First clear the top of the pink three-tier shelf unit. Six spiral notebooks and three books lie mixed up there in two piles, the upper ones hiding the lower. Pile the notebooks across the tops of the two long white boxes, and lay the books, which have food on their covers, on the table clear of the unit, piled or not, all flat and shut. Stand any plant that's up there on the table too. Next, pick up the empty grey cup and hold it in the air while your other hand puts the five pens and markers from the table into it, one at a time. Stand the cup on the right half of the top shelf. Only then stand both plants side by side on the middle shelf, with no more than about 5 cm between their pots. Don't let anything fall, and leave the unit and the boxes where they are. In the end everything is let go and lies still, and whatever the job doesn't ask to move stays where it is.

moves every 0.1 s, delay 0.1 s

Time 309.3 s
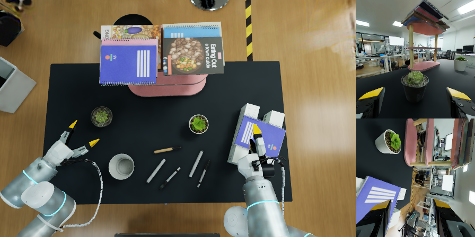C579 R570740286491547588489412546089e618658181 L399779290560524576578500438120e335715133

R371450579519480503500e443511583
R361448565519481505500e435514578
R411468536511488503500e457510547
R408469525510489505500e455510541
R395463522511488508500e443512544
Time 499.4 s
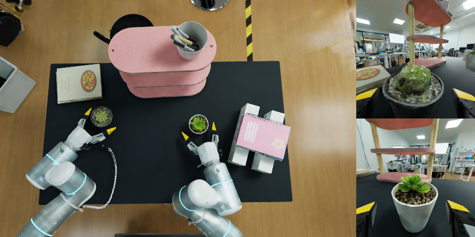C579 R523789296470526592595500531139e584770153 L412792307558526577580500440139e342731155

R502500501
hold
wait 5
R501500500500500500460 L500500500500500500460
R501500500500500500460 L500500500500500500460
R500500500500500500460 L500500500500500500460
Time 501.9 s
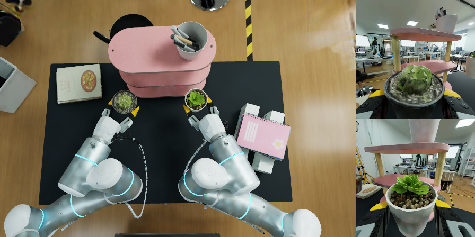C579 R518743316459527587590500543089e604731194 L449747315536528589593499463096e367741196

R492469511502498500490 L537466507
R495486503 L522481504503502500490
R497498499 L506496501
R498499499 L502501500
R498499499
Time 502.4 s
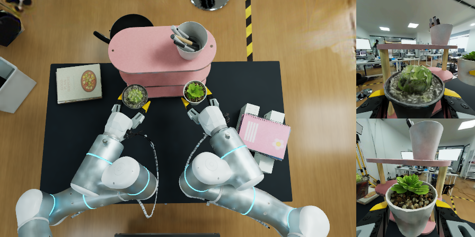C579 R516734320457526586589500545089e605721199 L460736317535526590593500464096e377737209

R498499499
hold
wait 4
L504502507e502495506
L514508525e507485516
L522514547499500501490e513472528
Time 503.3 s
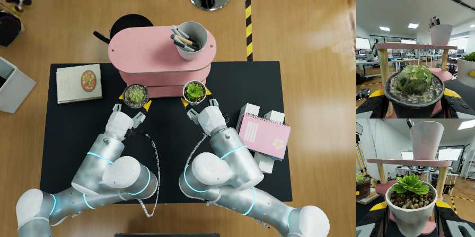C579 R515734320457526586589500545089e605721199 L462737319535525590593498464096e377736211

L525517563e519462536
L522512568501499504490e523458537
L515507561502499505490e523462532
L507502543502499505490e517473522
L501499521501499504490e509486511
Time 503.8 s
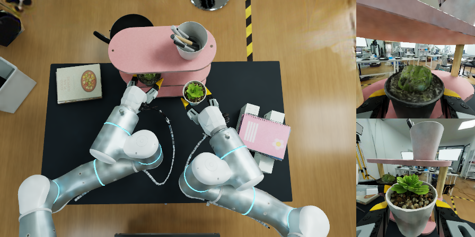C579 R515734320457526586589500545089e605721199 L472743345536526590593497464096e384722223

L500498507
L501498501
hold
hold
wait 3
L500500500500500500527
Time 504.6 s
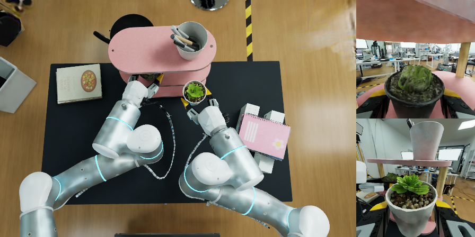C579 R515734320457526586589500545089e605721199 L473743348534526590593500464095e387719226

L500500500500500500527
L500500500500500500523
hold
L493488483
L487477466
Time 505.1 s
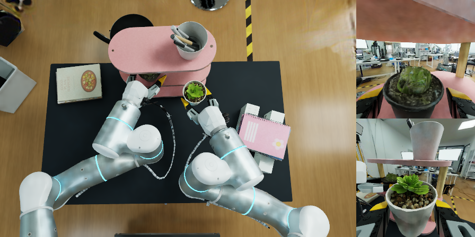C579 R515734320457526586589500545089e605721199 L472743348534526590594501465121e386718225

L488468455
L488467453500502498500
L487467453500502498500
L486466453500501497500
L493477471
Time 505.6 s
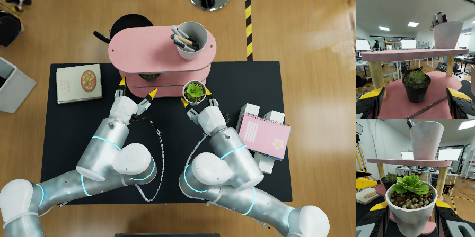C579 R515734320457526586589500545089e605721199 L464730328533527590594502465121e375714220

L500489488
L500499498
hold
hold
R497502507e498498504
R488508526500500501490e489496515
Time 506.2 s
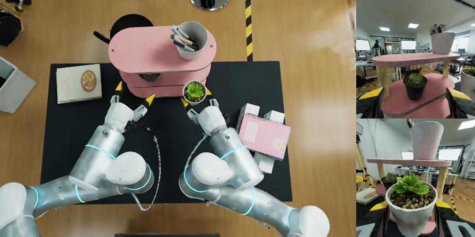C579 R515734320457526586589500545089e604721201 L463726323534526590593500464121e372713218

R479515547e478493528
R474519561500500500490e469491536
R473516563e465488537
R479511555502501498490e468488532
R488505537502501497490e478490521
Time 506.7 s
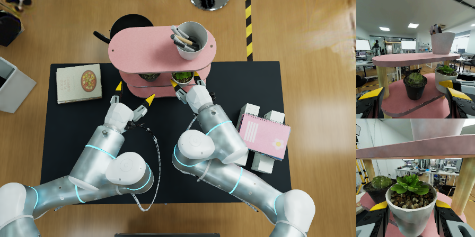C579 R503739343455524586589503546089e593718213 L463726323534526590593500464121e372713218

R497505517501500497490e490495509
R501501506
R502501501
R502502501
R502501501
